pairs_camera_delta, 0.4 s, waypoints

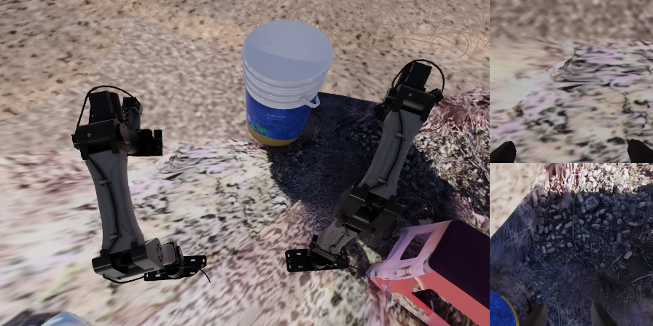R 428 -113 798, 42 7 91, 43 86 -26, 37. L -281 -50 768, 0 -1 100, 100 -4 0, 92. Camera 931, -1 -49 -87

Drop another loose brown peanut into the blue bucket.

R: position x=+86 y=+108 z=+88 rotation rx=-8.5 ry=+8.0 rz=+34.1 grip=+1 | L: position x=+0 y=+0 z=+0
